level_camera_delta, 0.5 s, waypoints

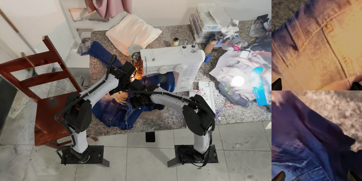R 18 916 401, -16 96 25, 93 5 37, 85. L -103 865 468, -13 95 30, 92 0 40, 90. Camera 966, -1 89 46, 100 1 0

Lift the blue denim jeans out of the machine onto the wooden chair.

R512522491495500495458 L499511497497500500458
